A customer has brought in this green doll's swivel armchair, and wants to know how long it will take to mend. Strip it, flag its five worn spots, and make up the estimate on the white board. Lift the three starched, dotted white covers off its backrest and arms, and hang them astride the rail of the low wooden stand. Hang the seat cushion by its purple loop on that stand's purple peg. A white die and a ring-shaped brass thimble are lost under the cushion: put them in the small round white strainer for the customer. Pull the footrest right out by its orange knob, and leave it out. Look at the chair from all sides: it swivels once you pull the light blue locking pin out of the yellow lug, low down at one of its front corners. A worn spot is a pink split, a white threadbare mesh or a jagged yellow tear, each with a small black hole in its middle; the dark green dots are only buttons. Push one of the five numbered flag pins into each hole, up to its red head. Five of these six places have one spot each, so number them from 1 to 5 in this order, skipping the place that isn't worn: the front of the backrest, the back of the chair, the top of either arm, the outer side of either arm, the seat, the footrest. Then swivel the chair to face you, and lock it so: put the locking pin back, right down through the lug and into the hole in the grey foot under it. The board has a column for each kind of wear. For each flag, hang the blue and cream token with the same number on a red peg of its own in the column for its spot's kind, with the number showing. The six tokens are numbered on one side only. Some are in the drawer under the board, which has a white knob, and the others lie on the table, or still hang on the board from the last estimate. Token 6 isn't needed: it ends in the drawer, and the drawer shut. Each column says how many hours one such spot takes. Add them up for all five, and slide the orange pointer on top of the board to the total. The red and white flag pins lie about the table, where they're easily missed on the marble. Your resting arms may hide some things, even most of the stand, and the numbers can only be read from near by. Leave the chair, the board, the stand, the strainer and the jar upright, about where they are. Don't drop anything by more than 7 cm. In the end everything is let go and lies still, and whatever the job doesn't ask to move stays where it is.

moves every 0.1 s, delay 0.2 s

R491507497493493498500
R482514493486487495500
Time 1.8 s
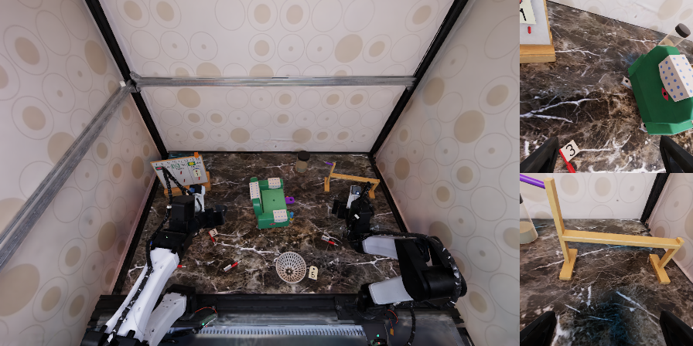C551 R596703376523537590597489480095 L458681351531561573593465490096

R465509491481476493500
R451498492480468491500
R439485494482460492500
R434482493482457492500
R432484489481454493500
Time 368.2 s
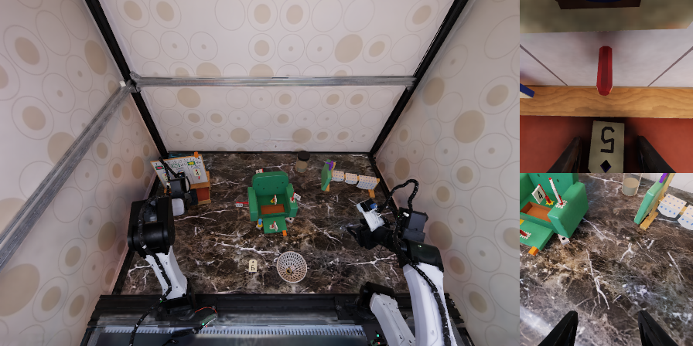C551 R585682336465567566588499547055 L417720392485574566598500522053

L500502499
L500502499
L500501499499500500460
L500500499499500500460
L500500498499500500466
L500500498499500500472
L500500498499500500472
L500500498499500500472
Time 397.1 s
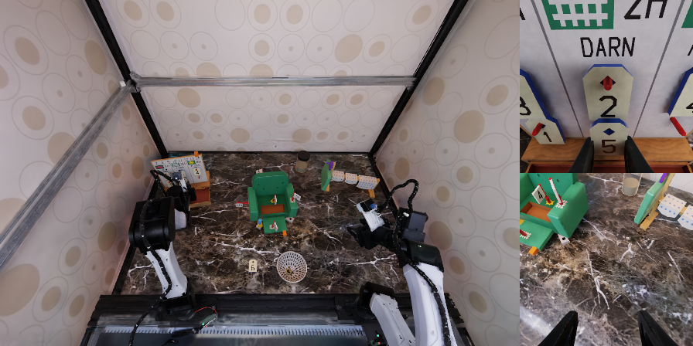C551 R585682336465567566588499547055 L415704399481529594598500520029

L501509500
L501507499
L501505499
L501504499
L501504499
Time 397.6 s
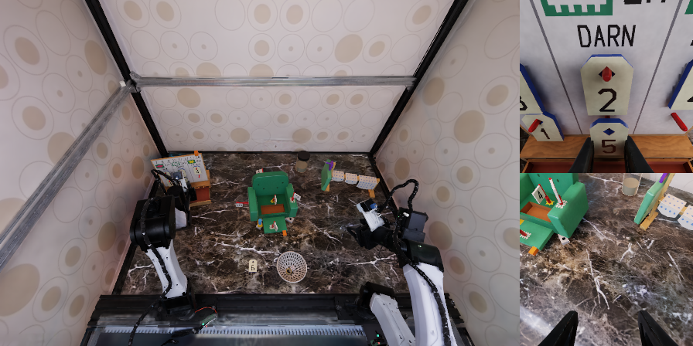C551 R585682336465567566588499547055 L415706400481530594598500520029

L501503496
L500503493498499500490
L500501491
L499498492
L499495493
L498492495
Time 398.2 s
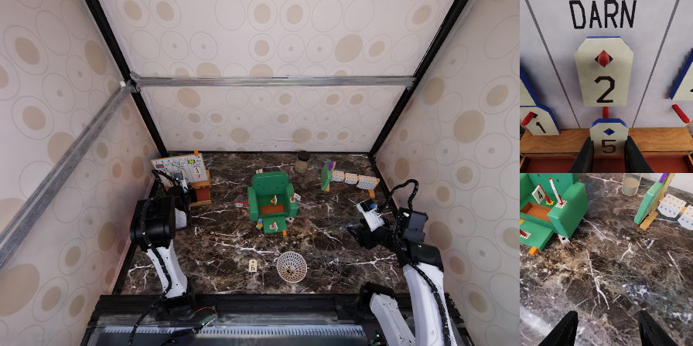C551 R585682336465567566588499547055 L415709398482534592598500519029

L498491495503498500490
L498491496503498501490
L498491496503498501490
L498489497503498501490
L498487499504499501490
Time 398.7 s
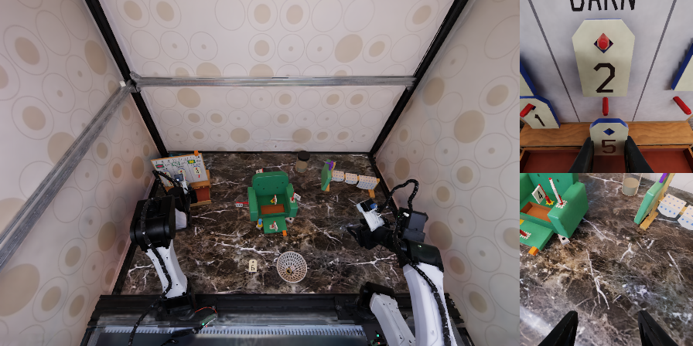C551 R585682336465567566588499547055 L416710397482536592598500519029

L498486501504499501490
L499488502504499501490
L499493501
L499497501
L499500500
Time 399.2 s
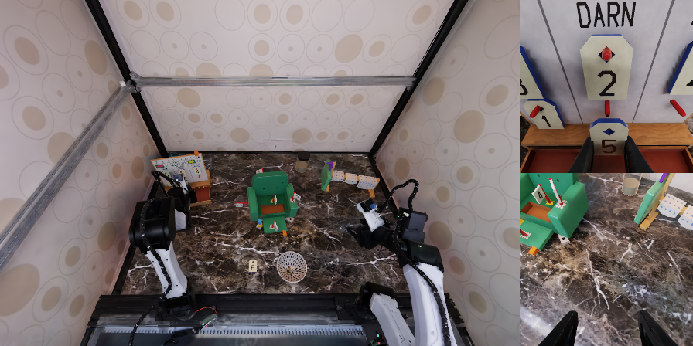C551 R585682336465567566588499547055 L415707397481532593598500520029

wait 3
L500501501
hold
L500501502
L500501503
L499501503
L499501504
L499501505
L499501505
L499502506
L499502506
L499503506
L499504506
L499505505
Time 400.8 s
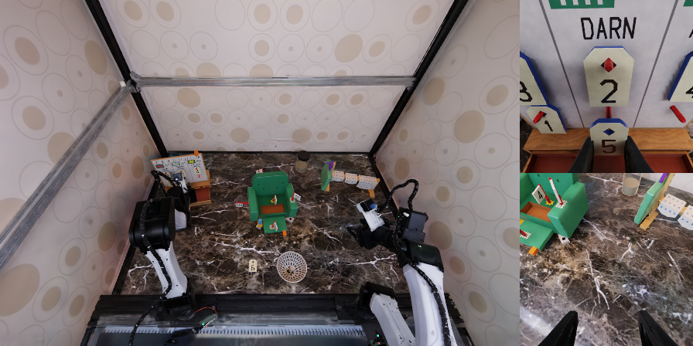C551 R585682336465567566588499547055 L415706398481531593598500520029

L499506506
L499507505
L499508506
L499509505
L499510506
